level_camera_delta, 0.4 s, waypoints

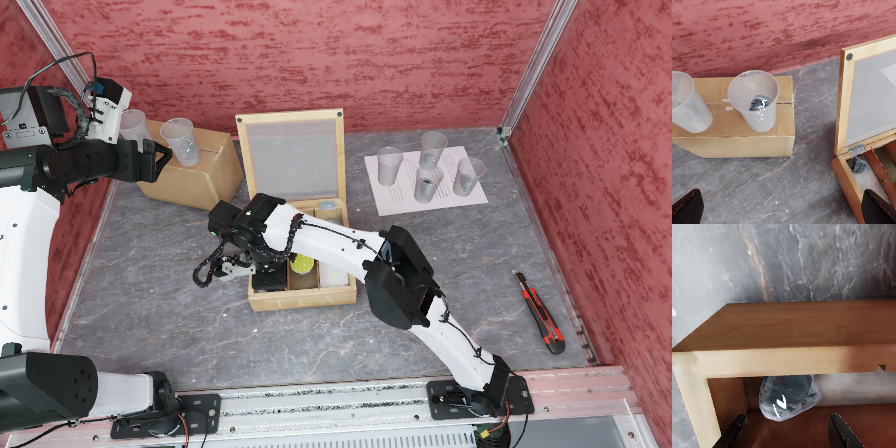R -139 747 354, -4 100 5, -8 -6 100, 47. L -344 486 480, 22 60 76, 96 -2 -27, 93. Camera 821, -1 83 55, 100 1 0

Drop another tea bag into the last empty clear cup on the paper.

R490533508502501503501 L500500500500500500501
